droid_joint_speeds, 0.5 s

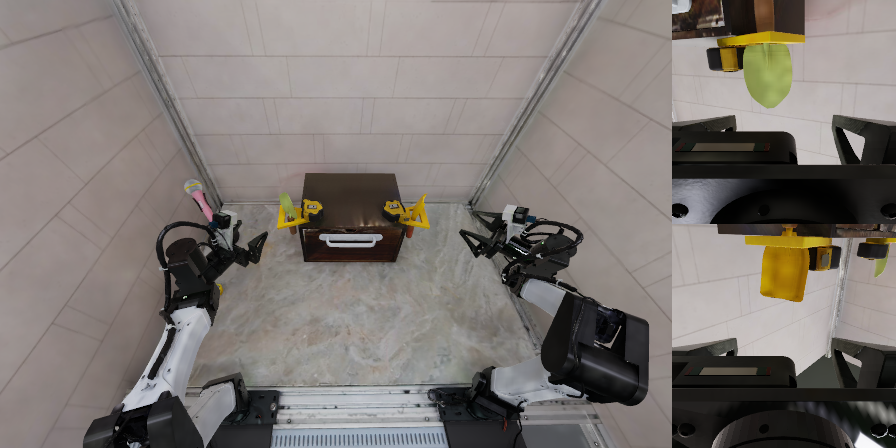R joints -27 90 44 62 -74 14, 384 -322 289, 68 73 6, -73 68 -2, 86. L joints 15 63 37 19 41 6, 369 283 288, 89 -45 -10, 46 89 3, 86. Camera -51 60 811, 64 -1 -77, -1 -100 0

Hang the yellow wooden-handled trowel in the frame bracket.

done
